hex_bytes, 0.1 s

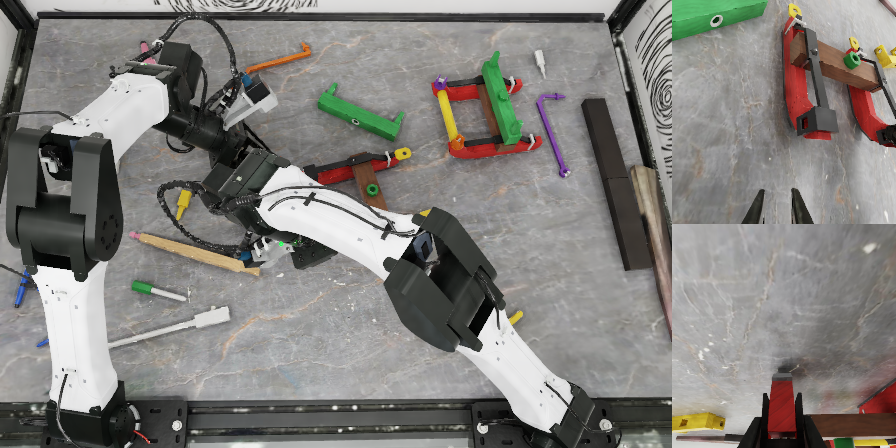R 5 800 283, 42 89 14, -30 -1 95, 23. L -100 796 423, 80 59 -10, 24 -47 -85, 15. Camera 853, 2 93 36, 100 -2 0

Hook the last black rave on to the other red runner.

800800800800800800C59800800800800800800D71
